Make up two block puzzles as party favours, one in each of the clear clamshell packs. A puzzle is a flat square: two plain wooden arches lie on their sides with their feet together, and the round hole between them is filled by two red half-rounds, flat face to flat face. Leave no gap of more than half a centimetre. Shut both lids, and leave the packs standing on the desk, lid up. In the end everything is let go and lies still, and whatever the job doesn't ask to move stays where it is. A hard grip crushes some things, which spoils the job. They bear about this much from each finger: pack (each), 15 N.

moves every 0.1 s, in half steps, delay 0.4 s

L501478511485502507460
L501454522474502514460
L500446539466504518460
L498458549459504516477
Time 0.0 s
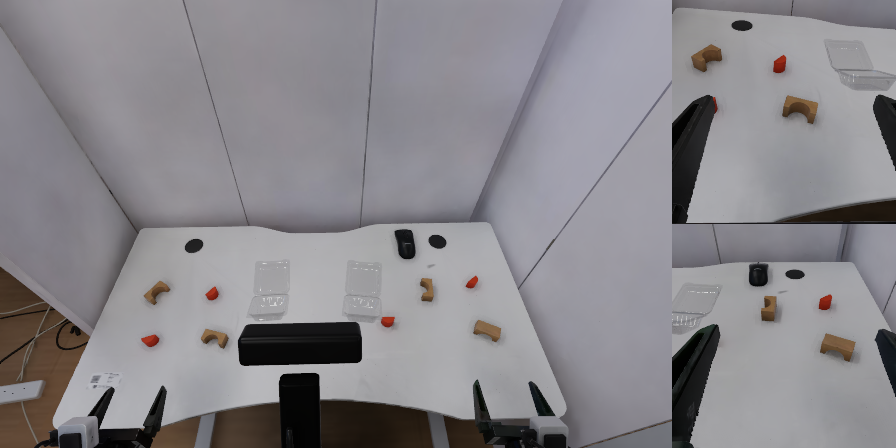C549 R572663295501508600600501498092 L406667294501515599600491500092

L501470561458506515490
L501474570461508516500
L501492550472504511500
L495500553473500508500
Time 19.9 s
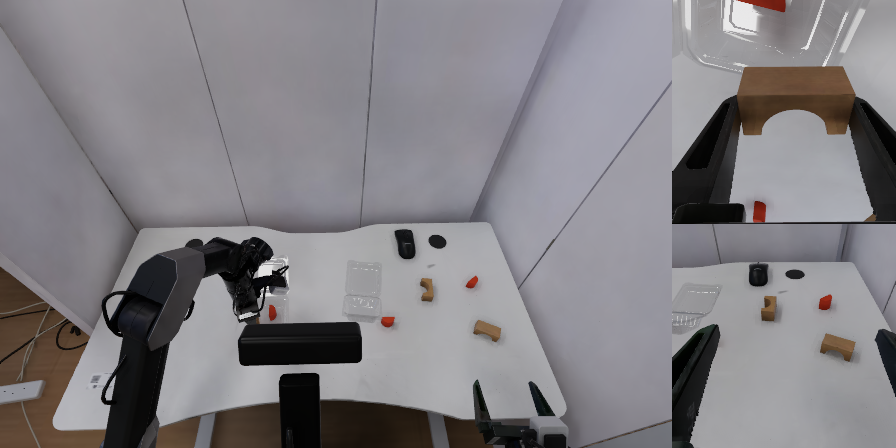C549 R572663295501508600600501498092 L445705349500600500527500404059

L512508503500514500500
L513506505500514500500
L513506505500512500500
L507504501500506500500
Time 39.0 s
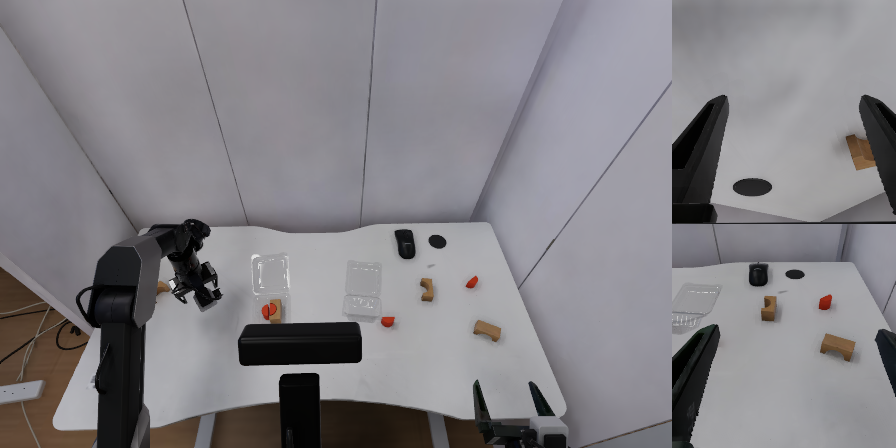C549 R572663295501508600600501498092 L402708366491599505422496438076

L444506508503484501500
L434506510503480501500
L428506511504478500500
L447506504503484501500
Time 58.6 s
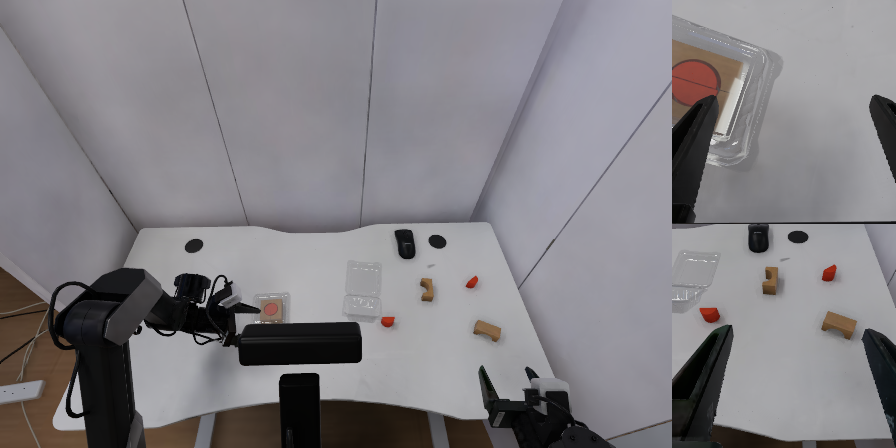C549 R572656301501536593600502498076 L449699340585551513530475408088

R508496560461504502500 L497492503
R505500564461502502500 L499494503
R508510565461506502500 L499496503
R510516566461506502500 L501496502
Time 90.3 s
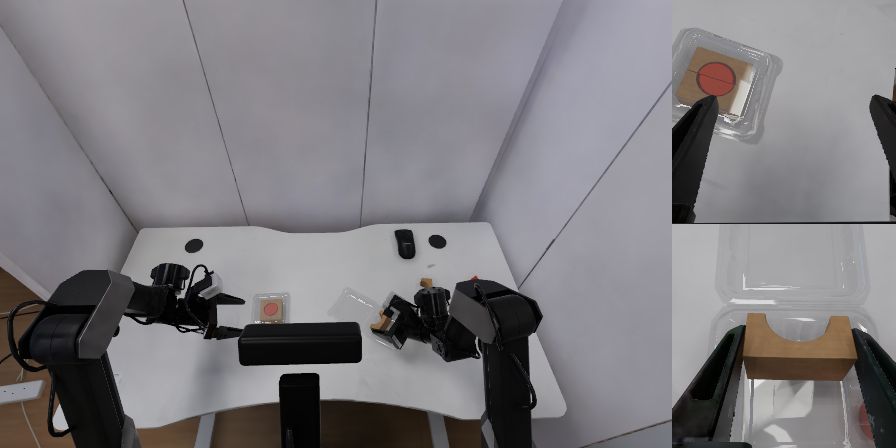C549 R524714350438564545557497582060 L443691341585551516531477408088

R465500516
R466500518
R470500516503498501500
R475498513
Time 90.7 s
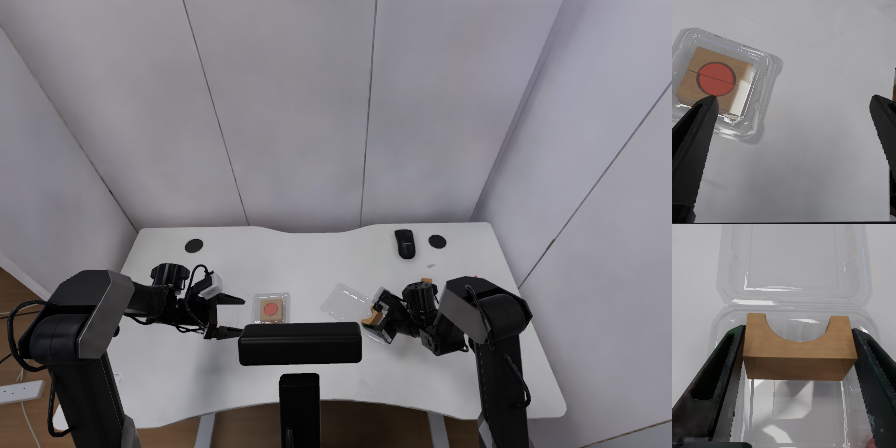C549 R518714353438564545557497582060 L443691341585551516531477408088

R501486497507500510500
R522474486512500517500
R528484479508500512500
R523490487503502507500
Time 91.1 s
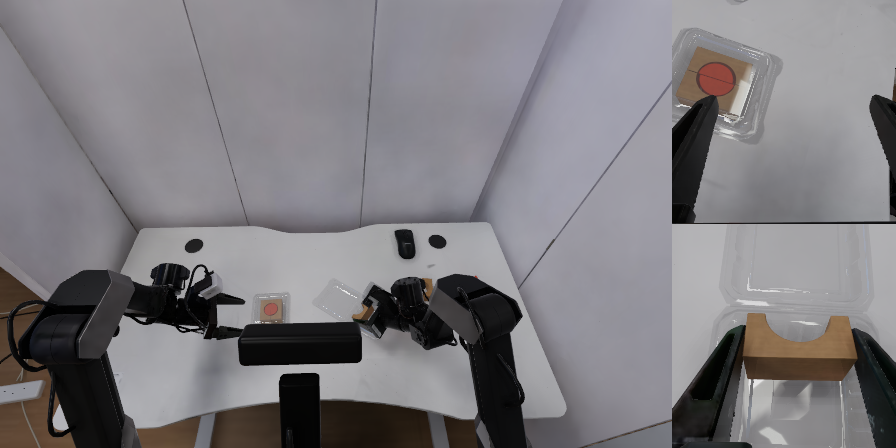C549 R513714356437563546556496583060 L443691341585551516531477408088

R514492492503502507500
R512492492503502507500
R513494490502500505500
R511496491502500505500
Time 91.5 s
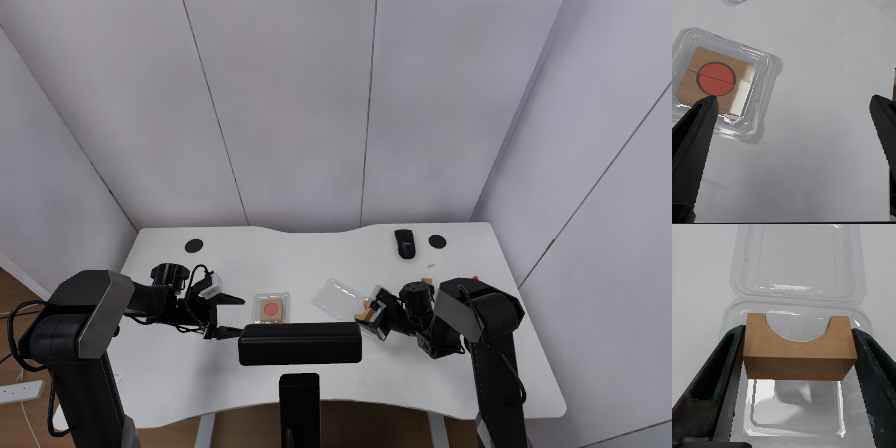C549 R515710353432555548556496583060 L443691341585551516531477408088

R506498495
R503502497
hold
hold
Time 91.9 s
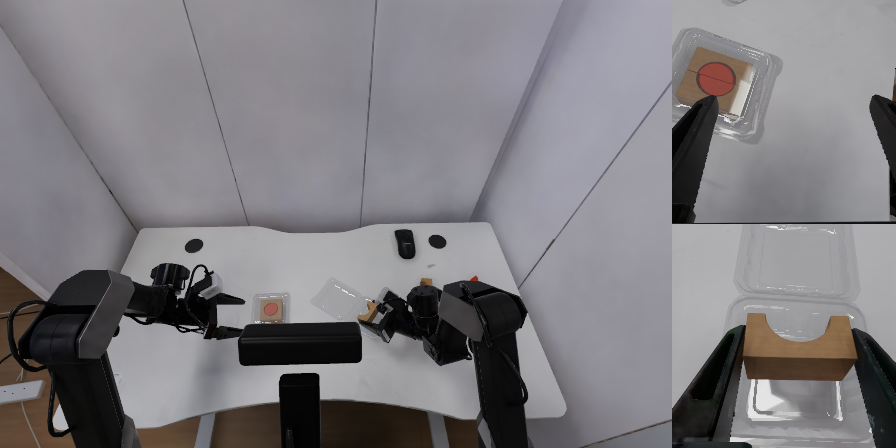C549 R517708352429550550556496583060 L443691341585551516531477408088

R507512497498506501500
R515522495498510501500
R513524494497506499500
R511520491
R511514491
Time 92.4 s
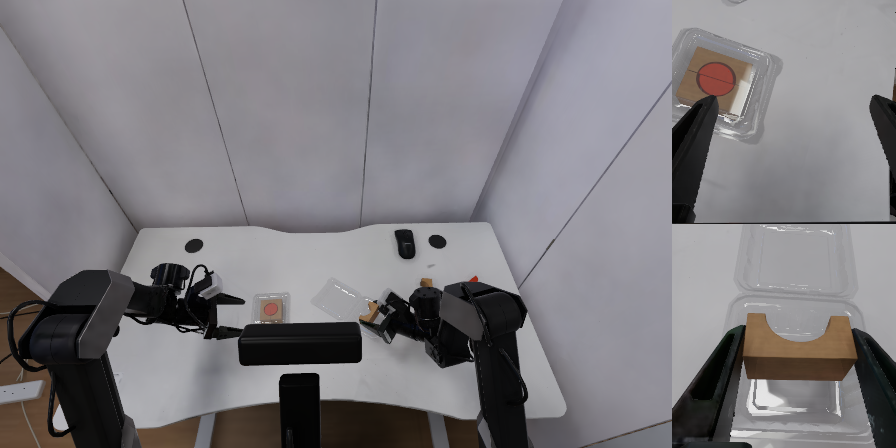C549 R518708352429548551557497582060 L443691341585551516531477408088

R512514492
R509516491
R508514494
R507514492
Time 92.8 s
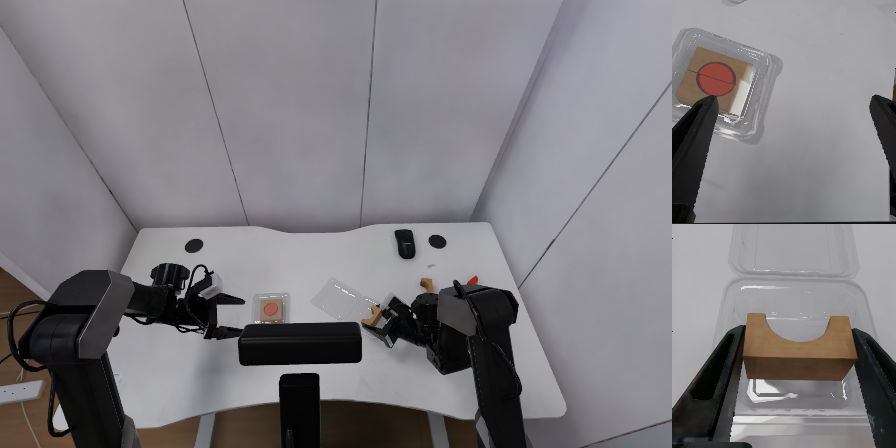C549 R520712351431549553560497580060 L443691341585551516531477408088

R505508496
R503508497
R503506497
R505508496
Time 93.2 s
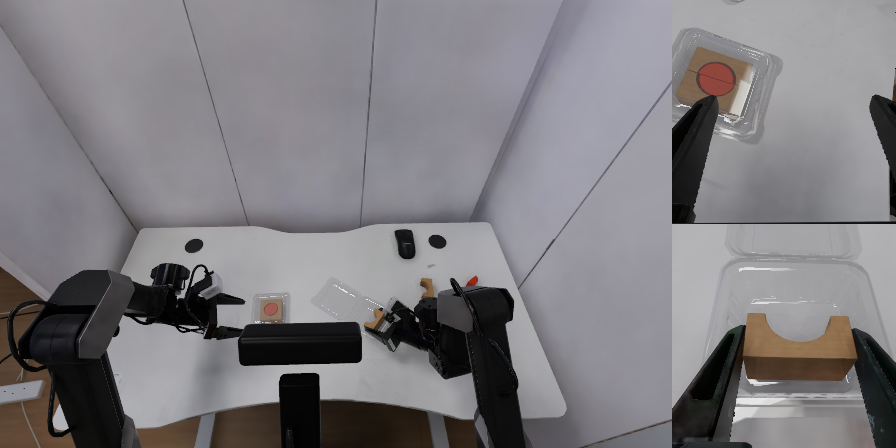C549 R522714350431549553560497580060 L443691341585551516531477408088

R504504498
R502502499500500500514
R499500498500500500506
hold
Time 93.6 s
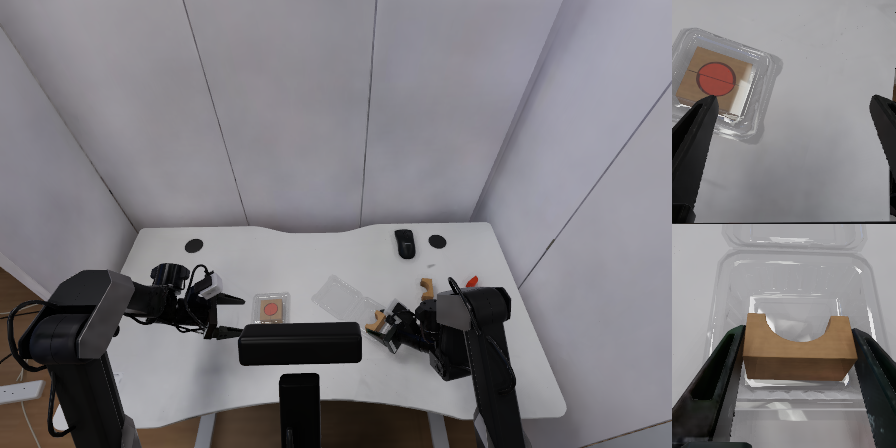C549 R522716349431549553560498580060 L443691341585551516531477408088

hold
hold
hold
hold
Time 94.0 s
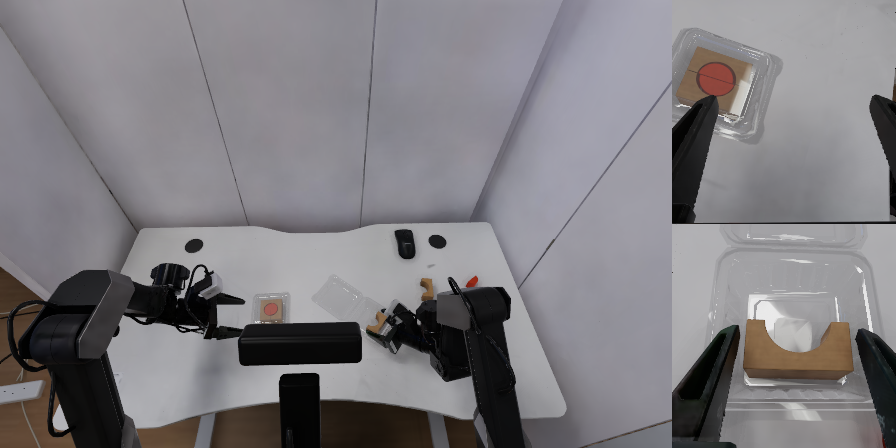C549 R523716349431549553560497580066 L443691341585551516531477408088

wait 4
R503486501
R504474500502498499500
R515456504497504499500
R526450508489508501500
R540464519482516499500
R549482530477522497500
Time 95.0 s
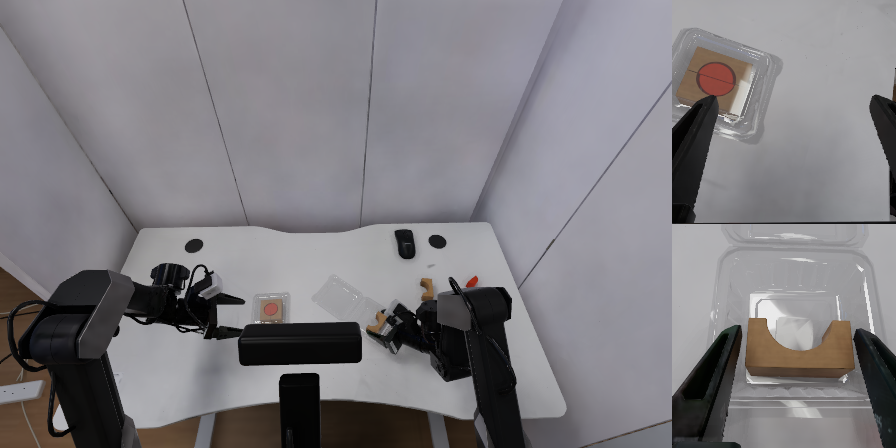C549 R523714349431549553559497580066 L443691341585551516531477408088

R551494530472524497494
R552494531473526499494
R552492531475526498488
R554494531476526496488
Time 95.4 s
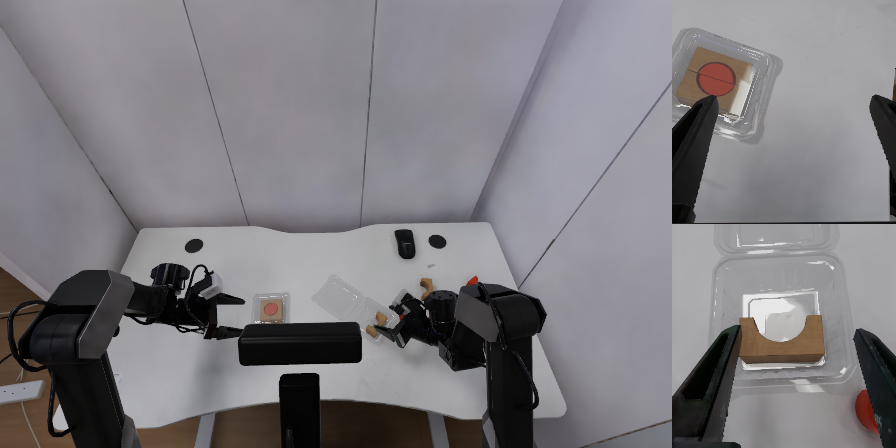C549 R530709350436558551566508574066 L443691341585551516531477408088

R551492530476528496488
R551492530477528497488
R551496530479528497488
R553500529478530495493
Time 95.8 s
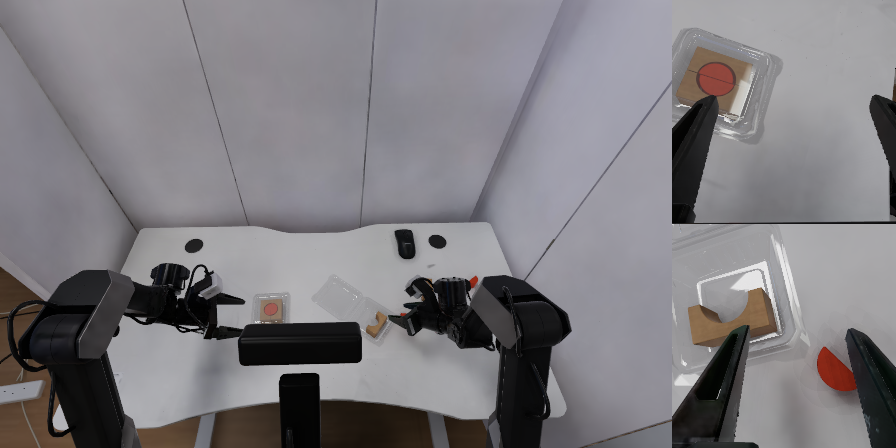C549 R540710355447569548579520558051 L443691341585551516531477408088

R552498527478530495500
R552498527480530494500
R553498529481532493500
R552498527482532495500
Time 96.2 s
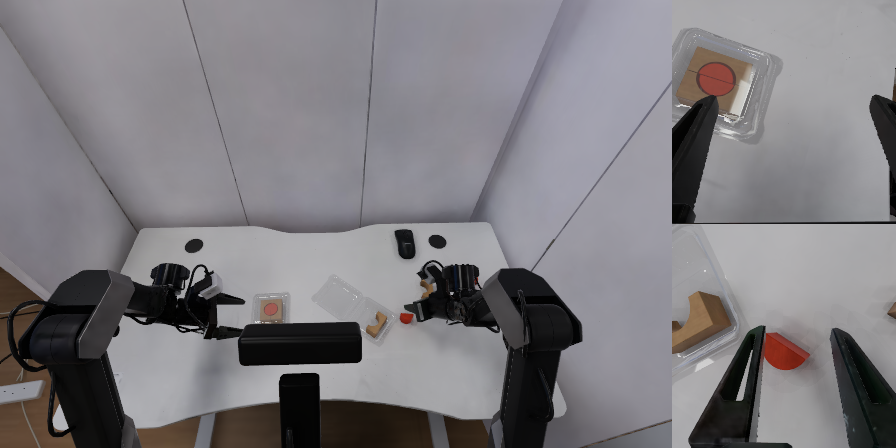C549 R550710359458579545589527536036 L443691341585551516531477408088

R552498527484532494500
R552498527483534492500
R552498527485534491500
R552498527488534492500
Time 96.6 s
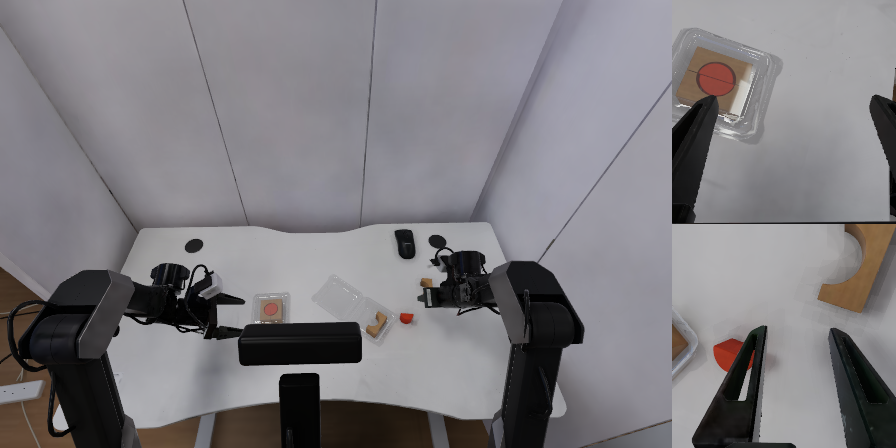C549 R560710364471587540596527511036 L443691341585551516531477408088

R551498525488534492500
R551498525490534492500
R552498527491534491500
R551498525491534491500
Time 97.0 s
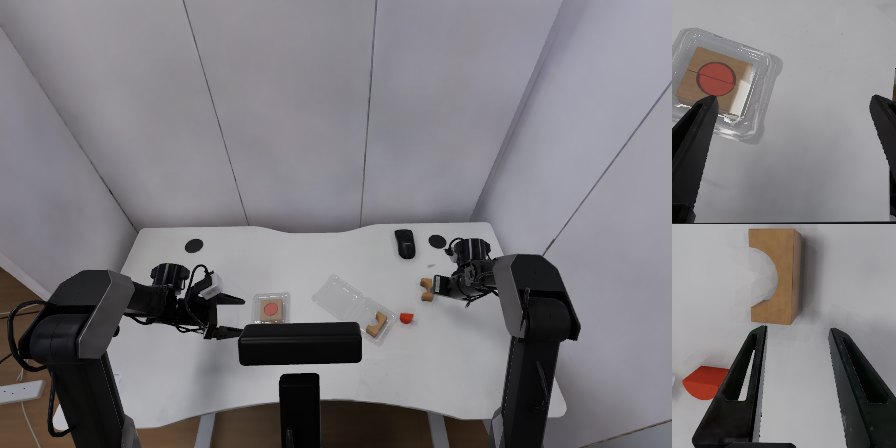C549 R570710369485592536596521484036 L443691341585551516531477408088

R551498525493536490500
R551498525492536488500
R532498516497520493500
R527498516499516494500
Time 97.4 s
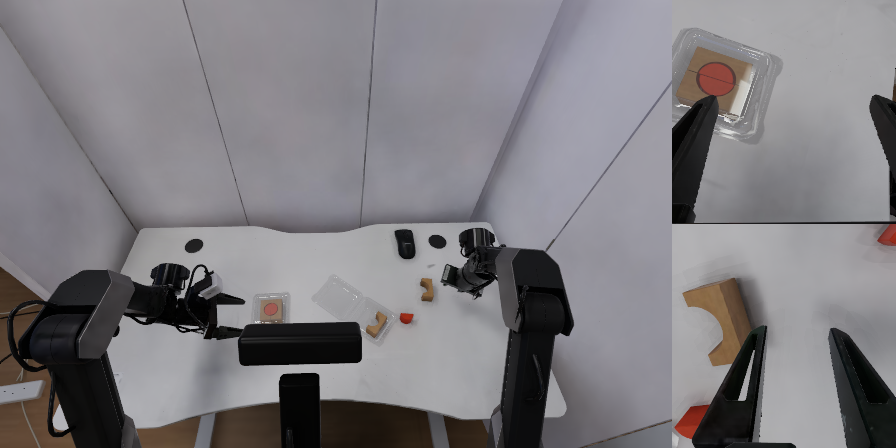C549 R580710373500595530590513459036 L443691341585551516531477408088

R533498514497522493500
R534498517498522492500
R520500511498512496500
R514498507499510498500
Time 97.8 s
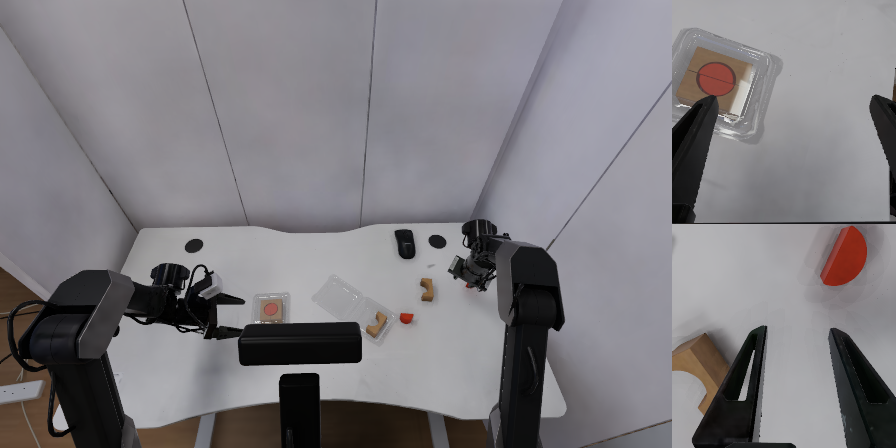C549 R587710376511596526581507442036 L443691341585551516531477408088

R517496508500512496500
R519498509500510496500
R517498508500510496500
R518498505500512496500
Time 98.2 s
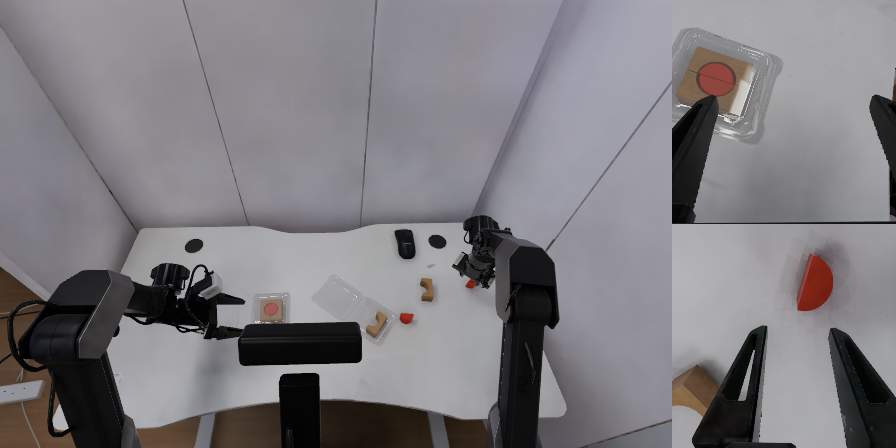C549 R592710378516596523575503433036 L443691341585551516531477408088

R516498506500510496500
R516498506500508496500
R508498503
R503498501
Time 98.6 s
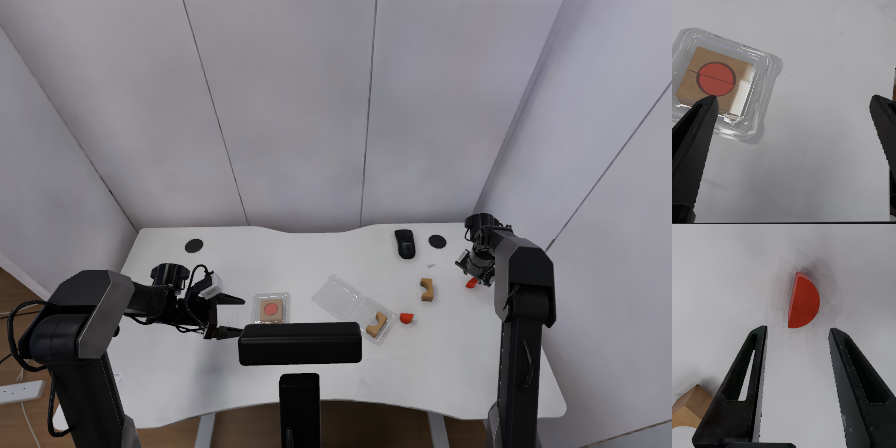C549 R595710380521595522569501428036 L443691341585551516531477408088

hold
hold
hold
R502510499500506500500
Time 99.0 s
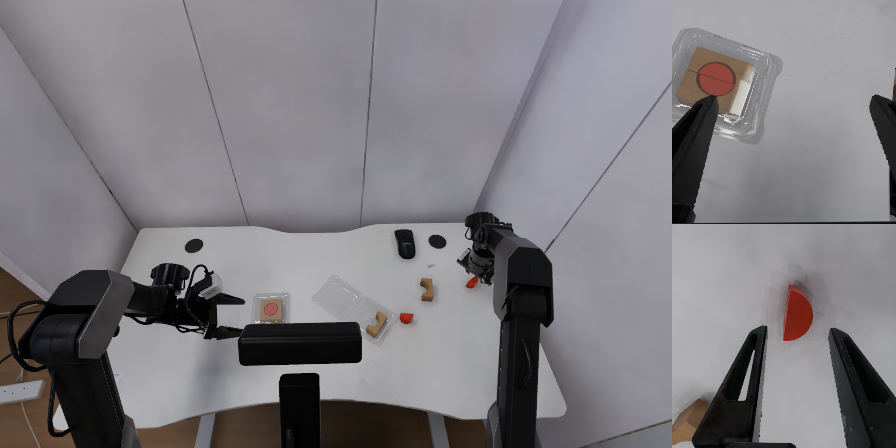C549 R597710381523595521567500426036 L443691341585551516531477408088

R500520500501510502500
R499526498499508503500
R497522499498506501500
R500518500
R503516503
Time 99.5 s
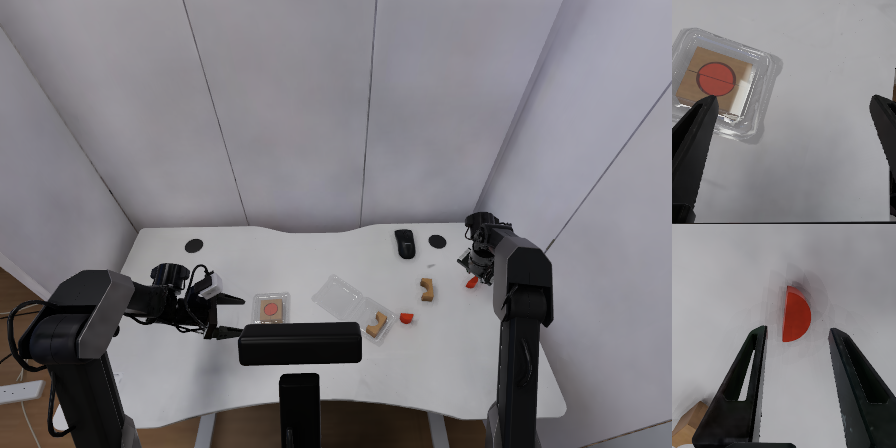C549 R597711380524595520564500423036 L443691341585551516531477408088

R506514504
R506514504
R505508502
R503506501
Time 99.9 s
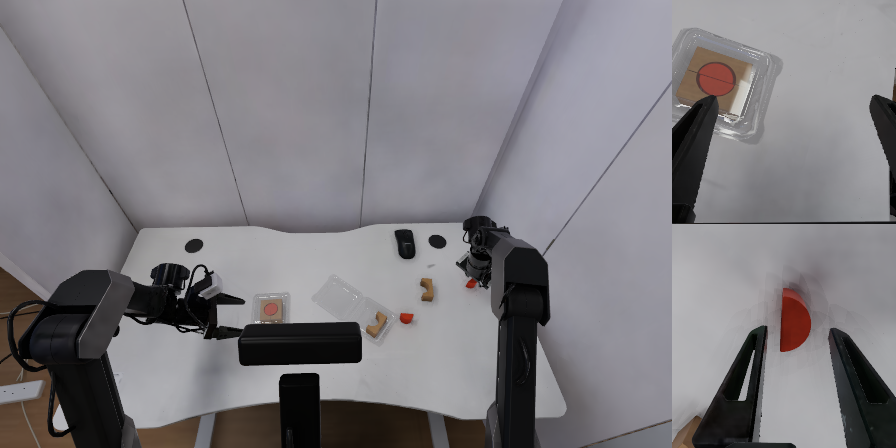C549 R597715380524595518562500421036 L443691341585551516531477408088

hold
R501502502501498502494
R500502500501498502494
R500500500500500500488
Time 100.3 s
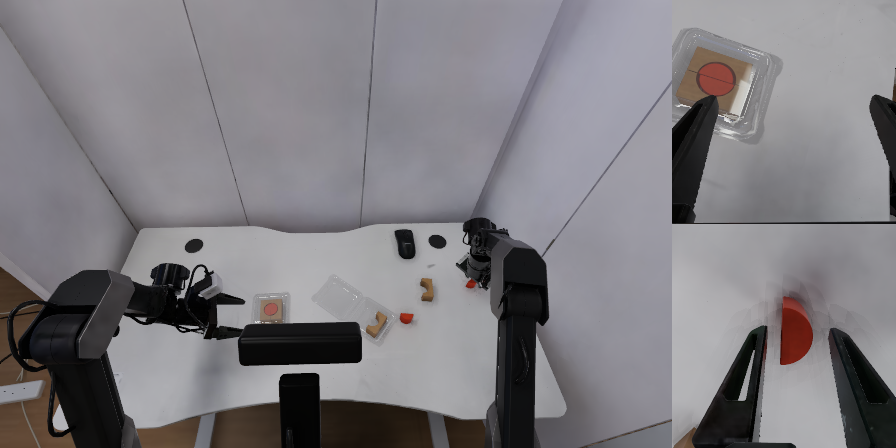C549 R598717381524595519561500421036 L443691341585551516531477408088

R497500499500500500488
R498498501501500502488
R500498500501500502489
R500500500500500500490
